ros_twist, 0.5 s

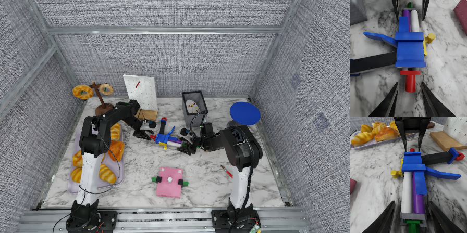R 366 -80 21, 22 84 -50, 96 -27 -2, 65. L 418 89 26, -17 -62 -77, -96 28 -1, 42. Camera -128 -44 878, 63 -1 -78, -1 -100 0

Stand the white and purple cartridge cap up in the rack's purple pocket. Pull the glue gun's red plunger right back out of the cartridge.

right_twist: {linear: {x: 0.001, y: 0.001, z: 0.000}, angular: {x: 0.00, y: -0.01, z: 0.00}}
right_gripper: {position: 0.023}
left_twist: {linear: {x: 0.001, y: 0.000, z: 0.000}, angular: {x: 0.00, y: -0.01, z: 0.00}}
left_gripper: {position: 0.000}
